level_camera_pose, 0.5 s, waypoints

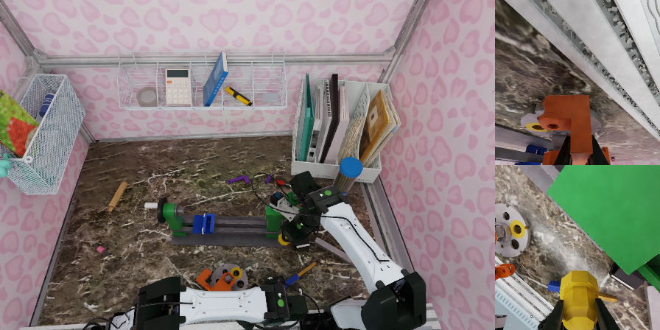R 121 824 320, -29 96 1, 73 22 65, 28. L -14 918 151, -30 92 23, -61 0 -79, 14. Camera 979, 0 82 57, 100 0 0
R530706330471596501573522565028 L497730288470592523439500421014

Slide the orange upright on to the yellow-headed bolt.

R530706330470596501573522565000 L497730288469592524438500421000
